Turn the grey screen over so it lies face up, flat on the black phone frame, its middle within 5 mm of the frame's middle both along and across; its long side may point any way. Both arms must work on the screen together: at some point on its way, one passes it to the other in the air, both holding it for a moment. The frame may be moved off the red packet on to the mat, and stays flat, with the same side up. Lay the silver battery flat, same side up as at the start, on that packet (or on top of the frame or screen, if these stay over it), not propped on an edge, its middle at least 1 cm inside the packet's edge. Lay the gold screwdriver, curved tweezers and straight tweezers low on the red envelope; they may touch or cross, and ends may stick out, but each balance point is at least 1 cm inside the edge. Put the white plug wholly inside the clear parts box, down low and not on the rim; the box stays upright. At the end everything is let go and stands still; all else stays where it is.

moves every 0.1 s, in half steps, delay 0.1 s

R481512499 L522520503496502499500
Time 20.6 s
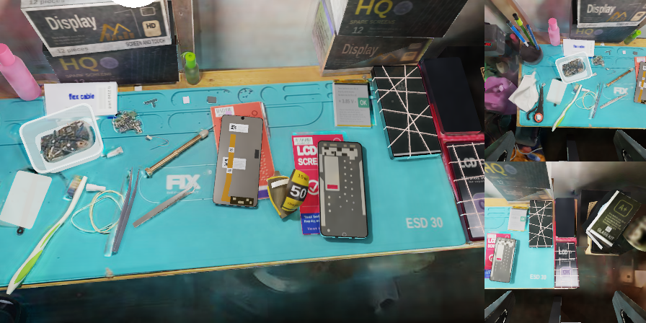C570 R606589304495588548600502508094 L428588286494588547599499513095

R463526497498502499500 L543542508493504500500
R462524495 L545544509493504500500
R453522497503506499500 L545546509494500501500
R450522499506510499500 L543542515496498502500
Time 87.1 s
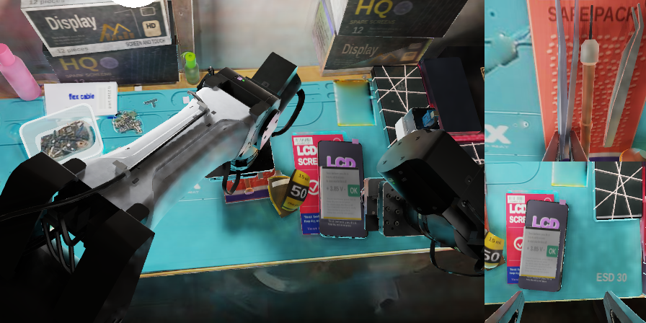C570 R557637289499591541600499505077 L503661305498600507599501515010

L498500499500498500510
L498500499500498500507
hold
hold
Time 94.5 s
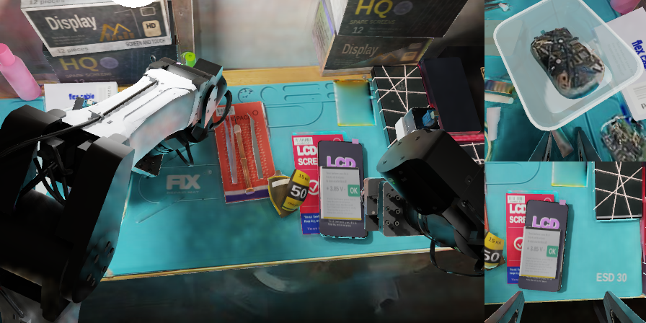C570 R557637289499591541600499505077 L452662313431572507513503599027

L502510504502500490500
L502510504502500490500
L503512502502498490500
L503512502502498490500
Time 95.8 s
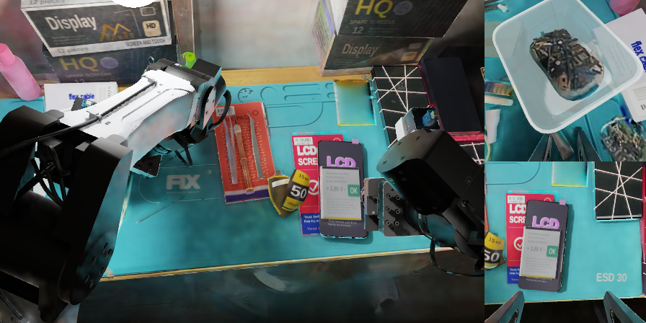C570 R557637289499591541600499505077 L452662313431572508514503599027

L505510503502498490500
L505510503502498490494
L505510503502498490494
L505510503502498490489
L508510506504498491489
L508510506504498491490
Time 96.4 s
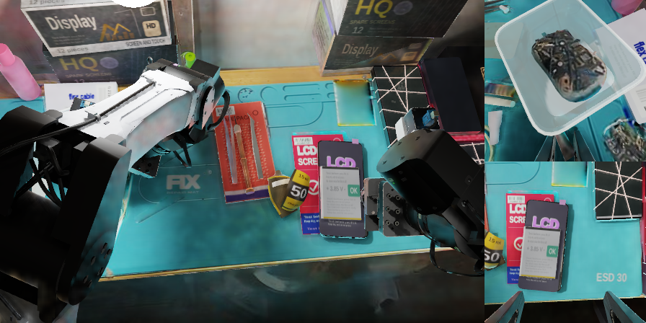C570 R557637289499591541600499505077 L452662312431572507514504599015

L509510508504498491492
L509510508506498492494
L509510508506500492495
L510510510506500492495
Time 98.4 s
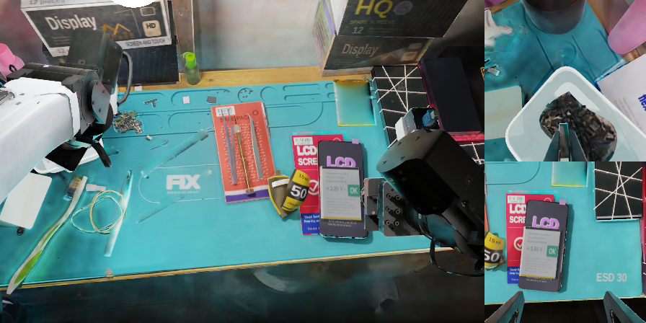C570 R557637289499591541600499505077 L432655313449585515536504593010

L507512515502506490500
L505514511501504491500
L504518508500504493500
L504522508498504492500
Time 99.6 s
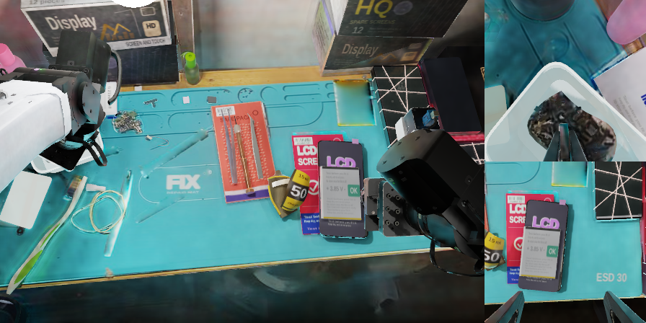C570 R557637289499591541600499505077 L432659314456588516537502593010

L504502505
L502502504
L502502504
L504502505
L504502505
L504502505
L504502505
L504502505
L502502504
L502500504
L502498504
hold
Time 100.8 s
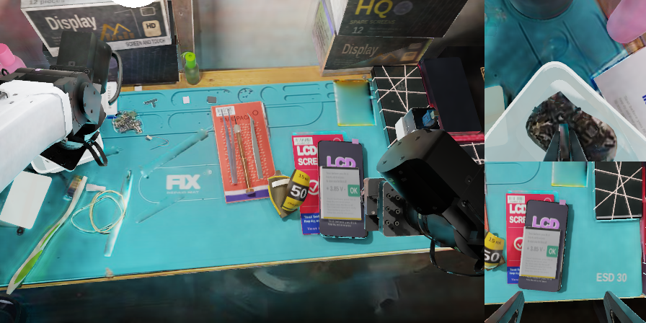C570 R557637289499591541600499505077 L432659315456588516538502593010

L502498504
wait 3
L502498504
hold
L501498503500500500514
L501498503500500500512
L501496503500500500508
L501496503
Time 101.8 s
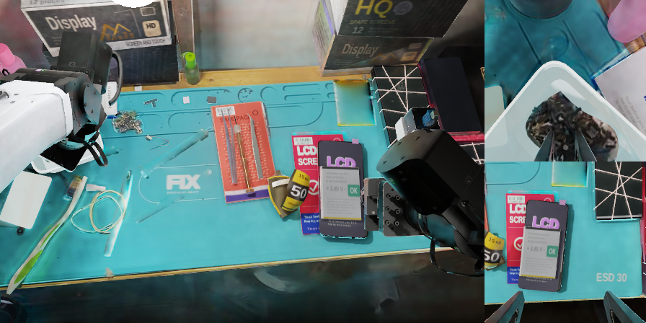C570 R557637289499591541600499505077 L432660315456588516538502593021

L501496503
L501494503
L501462503501502498500
L500428500
L504402483501518498500
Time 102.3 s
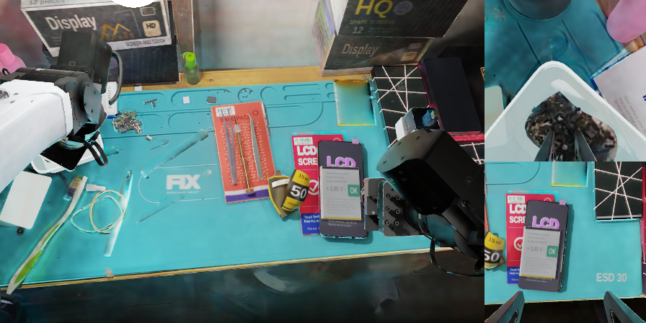C570 R557637289499591541600499505077 L432658315456588516538503592021

L507386461502532497500
L508394442502544497500
L509416431498548496500
L508446432492548497500
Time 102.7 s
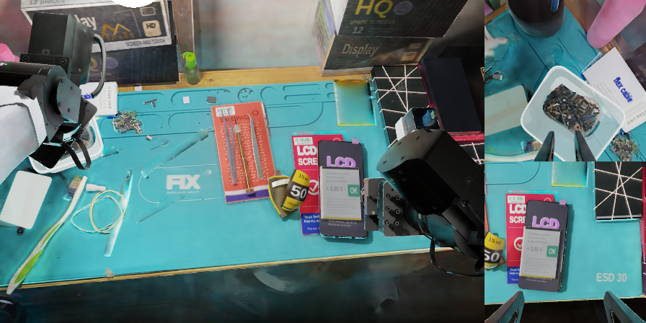C570 R557637289499591541600499505077 L434642309461588526554499584021

L507462441492544497500
L507476461494532498500
L506484477497520498500
L502490490498510499500
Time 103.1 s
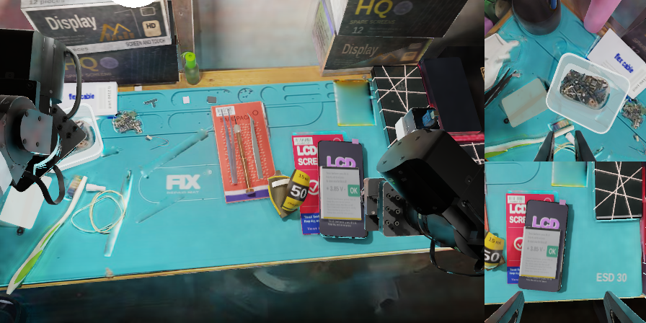C570 R557637289499591541600499505077 L435638303467590529567501574021

L501494491
L498494492
L497492493
L497492493
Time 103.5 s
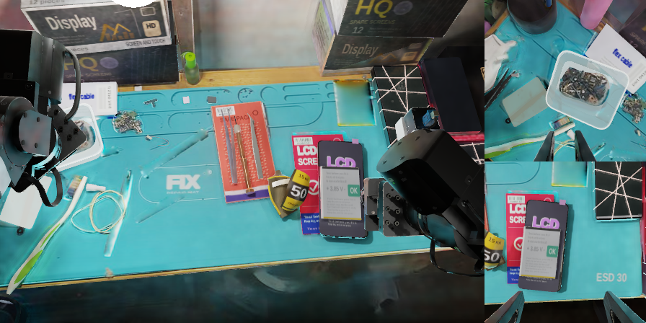C570 R557637289499591541600499505077 L435638303467590528569502572021

L497492493
L497492493
L497492493
L499492494
L499492497
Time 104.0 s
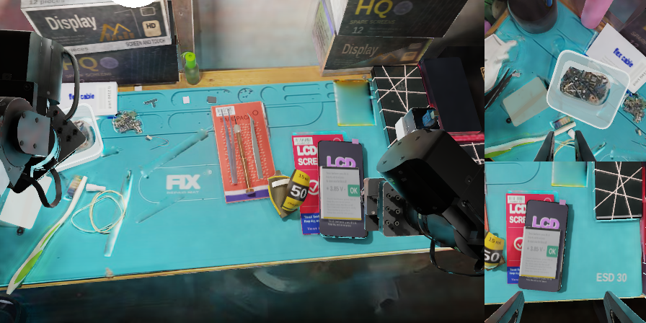C570 R557637289499591541600499505077 L435637302468590528569502572021

L501496498
hold
hold
hold
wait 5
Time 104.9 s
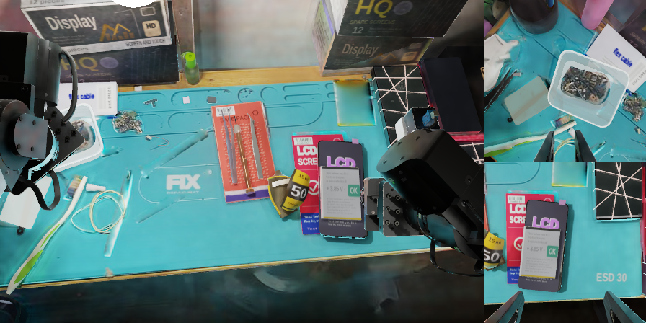C570 R557637289499591541600499505077 L435637302468590529569501572021

hold
hold
hold
hold
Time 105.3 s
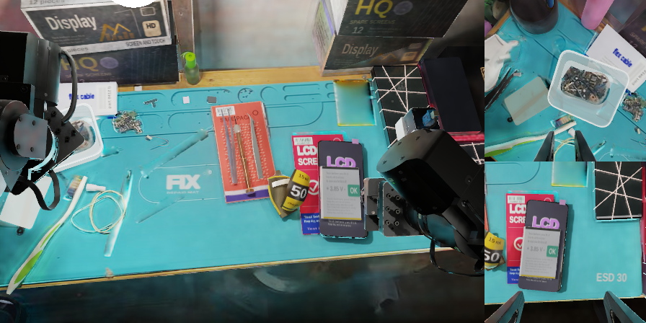C570 R557637289499591541600499505077 L435637302468590529569501572021

done
